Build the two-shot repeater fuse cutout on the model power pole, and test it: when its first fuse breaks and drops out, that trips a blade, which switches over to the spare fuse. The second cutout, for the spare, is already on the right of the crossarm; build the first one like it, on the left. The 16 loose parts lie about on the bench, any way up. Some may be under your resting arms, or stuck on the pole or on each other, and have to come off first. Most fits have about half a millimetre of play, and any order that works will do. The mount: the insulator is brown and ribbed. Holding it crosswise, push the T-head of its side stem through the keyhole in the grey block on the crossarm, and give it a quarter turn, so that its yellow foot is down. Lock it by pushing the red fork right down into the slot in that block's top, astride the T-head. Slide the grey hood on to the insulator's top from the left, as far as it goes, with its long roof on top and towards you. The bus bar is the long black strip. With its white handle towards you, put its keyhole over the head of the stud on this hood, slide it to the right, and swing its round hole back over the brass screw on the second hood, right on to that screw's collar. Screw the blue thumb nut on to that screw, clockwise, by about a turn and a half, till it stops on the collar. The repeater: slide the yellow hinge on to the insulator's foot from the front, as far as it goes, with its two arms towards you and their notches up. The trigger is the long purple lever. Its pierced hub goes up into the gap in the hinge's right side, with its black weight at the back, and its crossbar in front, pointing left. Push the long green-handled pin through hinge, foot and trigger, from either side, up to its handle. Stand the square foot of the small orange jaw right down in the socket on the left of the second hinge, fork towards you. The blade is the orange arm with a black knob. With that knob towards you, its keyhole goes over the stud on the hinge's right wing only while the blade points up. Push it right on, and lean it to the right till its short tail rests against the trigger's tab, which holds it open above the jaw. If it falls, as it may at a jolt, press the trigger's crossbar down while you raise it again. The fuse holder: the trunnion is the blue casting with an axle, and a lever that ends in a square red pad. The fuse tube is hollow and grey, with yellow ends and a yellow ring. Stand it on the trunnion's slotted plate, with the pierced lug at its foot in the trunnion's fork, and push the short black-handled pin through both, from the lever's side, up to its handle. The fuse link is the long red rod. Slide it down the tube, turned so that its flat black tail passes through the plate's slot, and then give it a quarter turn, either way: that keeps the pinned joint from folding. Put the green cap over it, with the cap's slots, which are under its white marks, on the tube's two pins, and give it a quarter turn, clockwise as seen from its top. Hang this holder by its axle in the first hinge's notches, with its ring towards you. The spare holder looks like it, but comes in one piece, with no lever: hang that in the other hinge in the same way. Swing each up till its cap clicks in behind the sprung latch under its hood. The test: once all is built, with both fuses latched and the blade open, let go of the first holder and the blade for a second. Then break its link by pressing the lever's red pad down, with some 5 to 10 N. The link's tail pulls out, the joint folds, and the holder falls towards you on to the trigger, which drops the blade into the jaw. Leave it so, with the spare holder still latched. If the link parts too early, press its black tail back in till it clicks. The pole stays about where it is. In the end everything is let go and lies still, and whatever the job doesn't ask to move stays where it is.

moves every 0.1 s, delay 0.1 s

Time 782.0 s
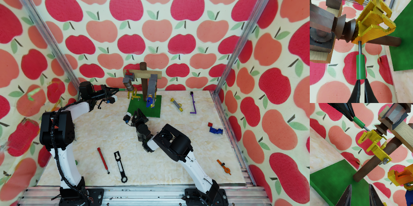C549 R468670375473491596571431514028 L436649405581514557499598478008

R512449465480489501500 L501495499
R516436458480488505500 L500495499
R519459455479490504500 L500495499
R520492456477491500500 L500495499
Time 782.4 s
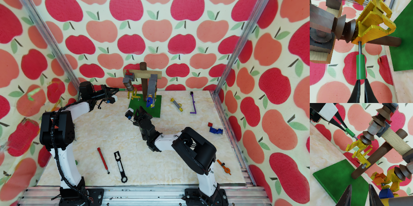C549 R475648364465503594573438529028 L436649405581514557499598478008

R520516458475491496500 L500495499
R513522470481493495500 L500495499
R517515471483495497500 L500495499
R522510470484496499500 L500495499
